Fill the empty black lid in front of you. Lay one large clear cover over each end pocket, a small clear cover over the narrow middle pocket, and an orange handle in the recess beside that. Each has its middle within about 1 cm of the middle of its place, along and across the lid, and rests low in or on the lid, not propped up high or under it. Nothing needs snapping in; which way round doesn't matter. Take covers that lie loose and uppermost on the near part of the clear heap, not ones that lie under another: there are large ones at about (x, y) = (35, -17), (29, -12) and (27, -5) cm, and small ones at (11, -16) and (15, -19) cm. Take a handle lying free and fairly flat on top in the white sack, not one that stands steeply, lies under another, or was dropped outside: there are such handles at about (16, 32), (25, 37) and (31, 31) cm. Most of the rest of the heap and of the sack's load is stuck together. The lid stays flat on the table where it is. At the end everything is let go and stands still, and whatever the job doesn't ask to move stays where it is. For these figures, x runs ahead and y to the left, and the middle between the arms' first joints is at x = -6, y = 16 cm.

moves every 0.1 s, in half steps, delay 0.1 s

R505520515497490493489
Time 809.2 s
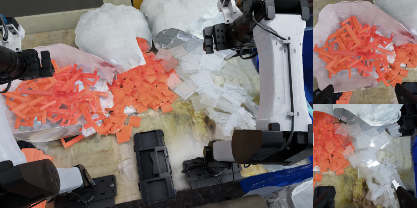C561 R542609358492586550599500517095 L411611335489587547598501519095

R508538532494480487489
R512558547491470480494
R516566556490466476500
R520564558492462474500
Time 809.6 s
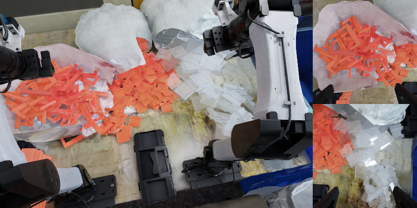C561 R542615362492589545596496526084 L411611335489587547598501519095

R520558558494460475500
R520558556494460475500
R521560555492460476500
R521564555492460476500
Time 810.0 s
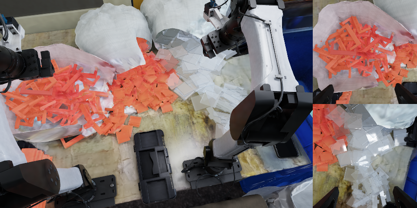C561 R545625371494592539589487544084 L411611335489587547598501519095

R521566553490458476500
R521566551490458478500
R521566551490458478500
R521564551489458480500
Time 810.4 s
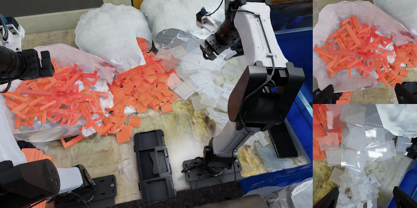C561 R547637380496595532575482564084 L411611335489587547598501519095

R519562550489456480500
R521558553491456482500
R521554553491456482500
R518534536494468487500
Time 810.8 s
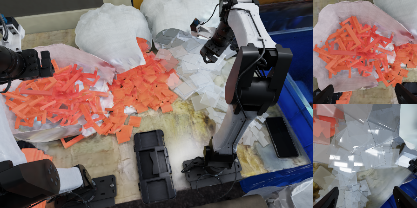C561 R549649388498597524558481579084 L411611335489587547598501519095

R515532529494472489500
R512530524494474491500
R513532527494476491500
R511528518493482493500
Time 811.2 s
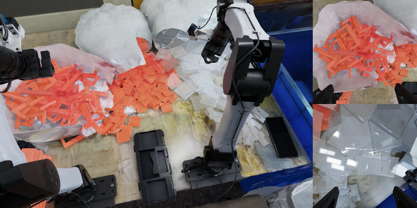C561 R551653392499597522547481586084 L411611335489587547598501519095

R510526512495488495500
R510518510496492497500
R508518512498494498500
R508522510
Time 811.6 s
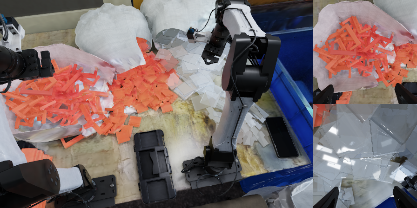C561 R551657394500598521541481589084 L411611335489587547598501519095

R509522508
R507524505
R508528501494498499500
R507528497492498499500
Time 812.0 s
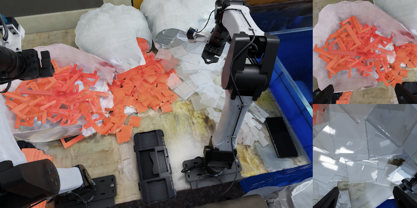C561 R552659396500597523540479589084 L411611335489587547598501519095

R507524495492498499500
R506520491492500499500
R506518491492500501500
R506518489490500500500
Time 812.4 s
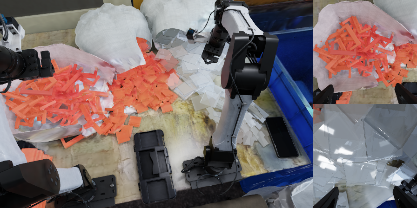C561 R552660398501597523539478589084 L411611335489587547598501519095

R504518489490500500500
R504514489492500501500
R503504492
R501498494
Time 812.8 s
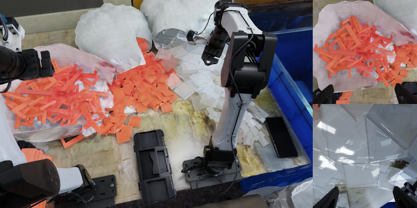C561 R552662397501598521539481590084 L411611335489587547598501519095

R501498496
hold
hold
hold
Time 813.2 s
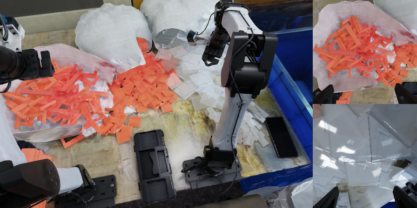C561 R553662396501598519539482590084 L411611335489587547598501519095

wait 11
R500512500
R500526500499500504500
R500528500
R501536496
R499540496497498506500
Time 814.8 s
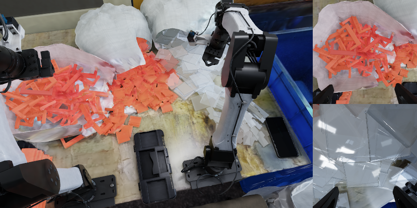C561 R553663397501598521539481590084 L411611335489587547598501519095

R495544493497498506500
R495542495497498506500
R494540497497498506500
R496536499
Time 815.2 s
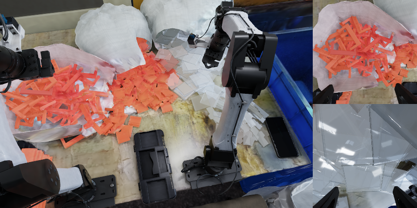C561 R553666397499598521539481590084 L411611335489587547598501519095

R496536497
R495538495
R495532495
R495528493
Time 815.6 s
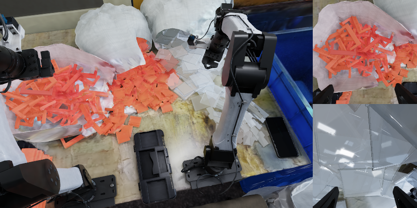C561 R553668397499598521539481590084 L411611335489587547598501519095

R495524493
R495522493
R496522491
R494522491
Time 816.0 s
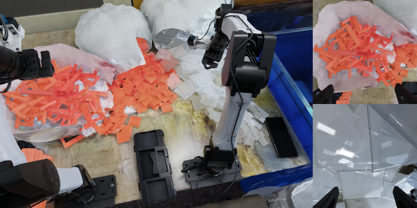C561 R553669398499598522539481590084 L411611335489587547598501519095

R496520491
R497514495
R498506500
hold
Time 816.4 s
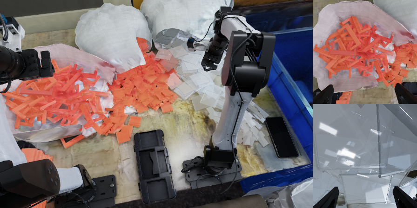C561 R553671397498598520539483590084 L411611335489587547598501519095

hold
R498504500500500500473
R498504500500500500473
R500504498498500500485
R502502502500500498492
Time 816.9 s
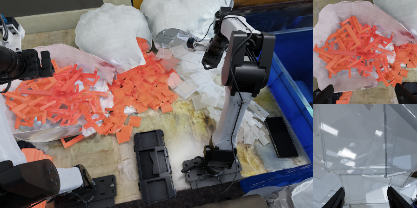C561 R552671396497598519539483591066 L411611335489587547598501519095

R502502502500500498492
R502502502500500498492
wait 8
R504482487
R509460473
R501448449500504498490
R492436430500506500490
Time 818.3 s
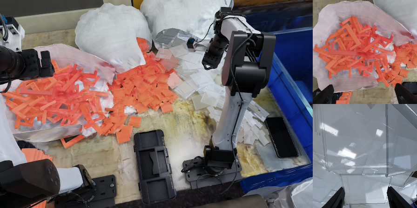C561 R553671394497598518539484591066 L411611335489587547598501519095

R478432419500512500490
R468436419502516500490
R460452420500522500490
R450464418498524502490
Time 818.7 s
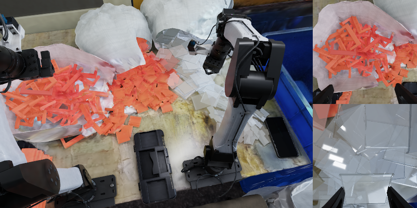C561 R549664382496598517544486589066 L411611335489587547598501519095

R449470420496526499490
R453474420498528500490
R455476423498530498490
R455478423498530498490
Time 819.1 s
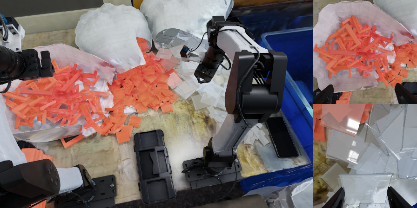C561 R541664371496599514552490585066 L411611335489587547598501519095

R457478425498532498490
R457480423498532498490
R459484422498532498490
R459484422498532498490
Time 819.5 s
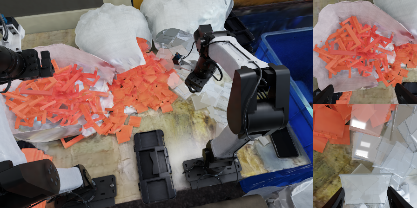C561 R532663357497599511562493578066 L411611335489587547598501519095

R461486422498534498490
R461488424500534498490
R463490422500534498490
R463490422498534498490
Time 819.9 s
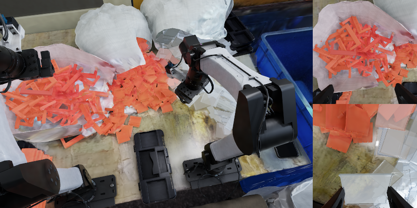C561 R523664345497600508570496571066 L411611335489587547598501519095

R465492423498536498490
R467492425499536496490
R469494421499536496490
R471494422501538496490
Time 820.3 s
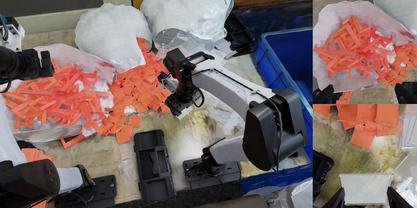C561 R515665332498600505577499563066 L411611335489587547598501519095

R473496422501538496490
R475496422503538496490
R477496425503538496490
R479496425503540496490
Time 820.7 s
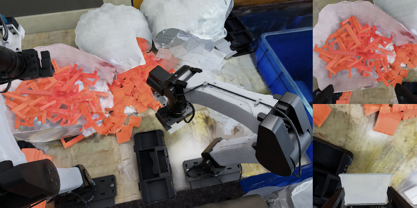C561 R508666319500600502584499555066 L411611335489587547598501519095

R481496425503540496490
R483498426502540498490
R483500424502540498490
R483500424502540500490
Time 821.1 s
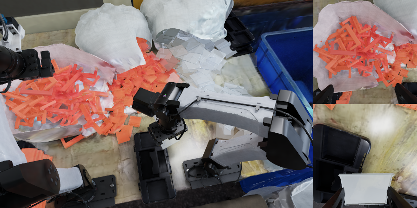C561 R503668306502600500590498544066 L411611335489587547598501519095

R483500424502540500490
R483502426500542500490
R481506425500540500490
R481508425500540500490
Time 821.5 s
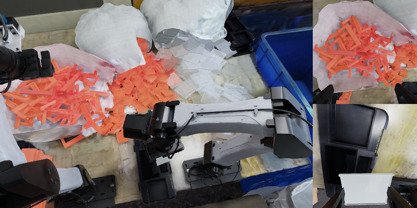C561 R500669292503600498594498533066 L411611335489587547598501519095

R487504451502532502490
R489504457504528503490
R489504461506522503490
R491506458506516501490
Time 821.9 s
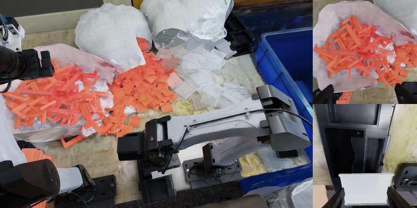C561 R498671284504600496597497524066 L411611335489587547598501519095

R493502472506514503490
R494500479505512505490
R493498481505510505490
R495500481506506503490
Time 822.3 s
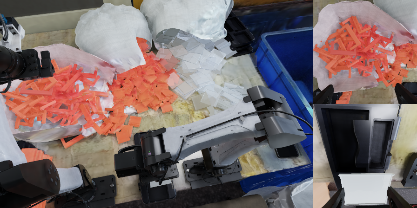C561 R497672277504600496598497520066 L411611335489587547598501519095

R497500485504506501490
R498500487504506503490
R496498487506504503490
R497498485506502503490
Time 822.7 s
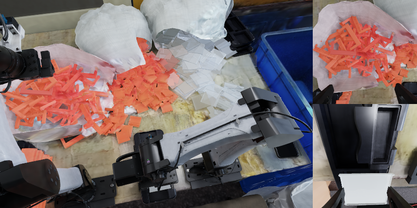C561 R496674274504600496598497518066 L411611335489587547598501519095

R498498489506502503490
R499494496506504503490
R498492502505504505490
R499492504506502503490
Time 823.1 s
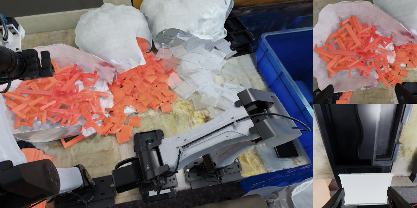C561 R496674272504600496598496518066 L411611335489587547598501519095

R499492504506502503490
R501492504
R501492504
R501492506
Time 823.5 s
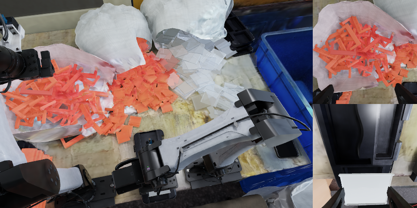C561 R496674272504600496598497517066 L411611335489587547598501519095

R499492506
R499492506
R499494504
R498496500
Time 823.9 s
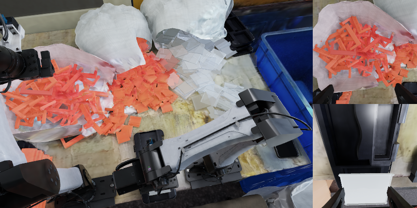C561 R496674272504600498599497516066 L411611335489587547598501519095

R496496499
R496496499
R496498499
hold
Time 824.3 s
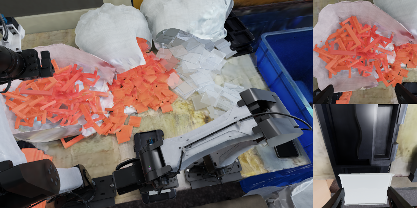C561 R496673273503600499599497517066 L411611335489587547598501519095

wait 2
R498508489
R497514481
R496520475500498500490
R494524475
R496524479
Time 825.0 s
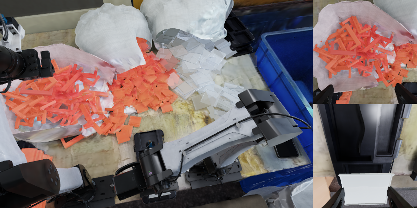C561 R496674270503600499598497519066 L411611335489587547598501519095

R496526487
R499528494
R502526498
R506528499
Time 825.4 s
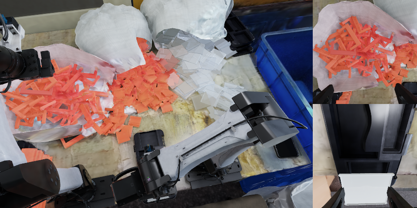C561 R495676268502600498598499518066 L411611335489587547598501519095

R506530499
R508528499
R508524499
R508518499
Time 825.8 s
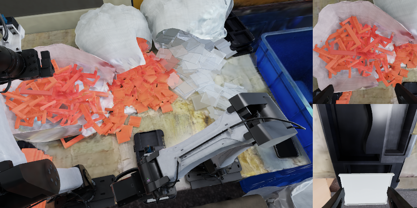C561 R494678268501600498598499518066 L411611335489587547598501519095

R508518501
R510518502
R510518502
R508514501
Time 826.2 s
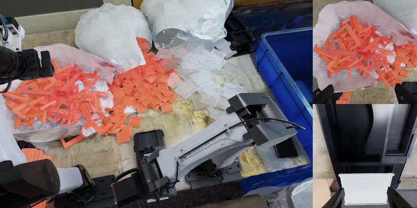C561 R495679268502600498598499518066 L411611335489587547598501519095

R504508499
hold
hold
hold
